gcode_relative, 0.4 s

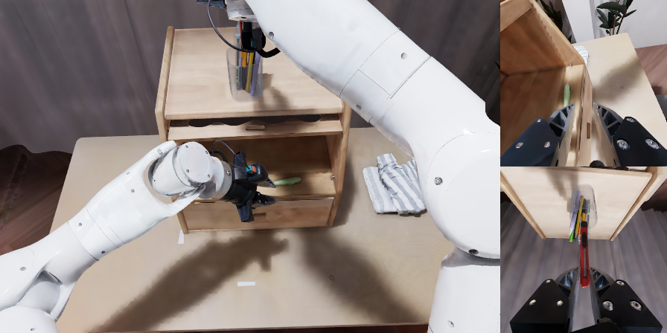R 625 18 606, 78 7 -62, -9 100 0, 13. L 479 -28 225, 24 -66 -71, -97 -10 -23, 25. Camera 9 -3 983, 58 2 -81, 0 -100 -3

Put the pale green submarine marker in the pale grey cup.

T1 G91 G1 X1.0 Y0.7 Z0.3 A-0.1 B-0.1 C0.2 S0.0
T2 G91 G1 X21.5 Y-1.8 Z-12.1 A-1.4 B1.5 C1.1 S25.8
